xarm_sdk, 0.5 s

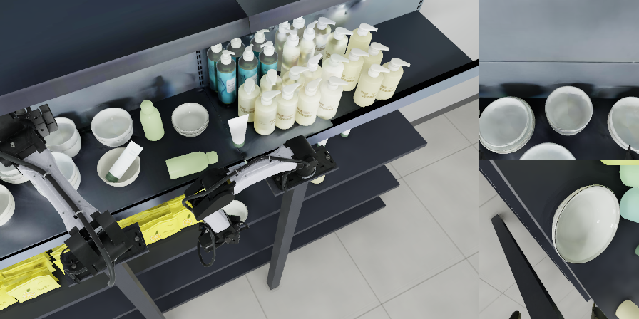R 65 -93 -355, 40 -24 -88, 77 -44 47, 44. L 277 352 309, 84 -2 -54, -2 -100 2, 92. Camera -516 156 1116, 48 -23 -84, -43 -90 0
right.set_servo_cartesian([64.6, -93.4, -354.8, 152.2, 0.7, 59.9])
right.set_gripper_position(409)
left.set_servo_cartesian([277.4, 351.6, 309.4, 178.3, -57.0, 0.5])
left.set_gripper_position(850)

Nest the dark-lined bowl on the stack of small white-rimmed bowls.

right.set_servo_cartesian([74.1, -98.3, -374.3, 151.6, 0.5, 60.0])
right.set_gripper_position(407)
